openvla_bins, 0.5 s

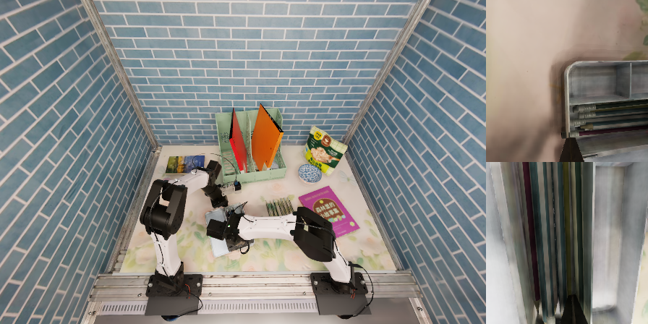R -8 332 842, 9 45 89, 94 -33 7, 0. L -81 199 931, 39 63 67, 31 60 -74, 0. Camera 885, 1 -64 -77

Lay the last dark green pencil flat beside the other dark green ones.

132 127 127 130 131 125 0 128 128 128 128 127 127 0
